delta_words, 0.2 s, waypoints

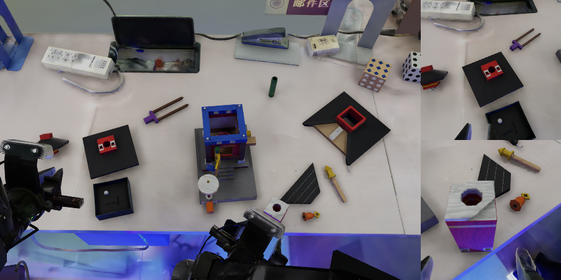R 98 791 219, 49 53 69, 82 -1 -57, 64. L -288 636 285, 13 57 81, 99 0 -15, 16. Camera 862, -1 88 48, 100 1 0

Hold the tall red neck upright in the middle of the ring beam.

R right 1 up 6 away 5 tipaway 2 ccw 1 tipright 1 open 1 L right 0 tipaway 0 close 1
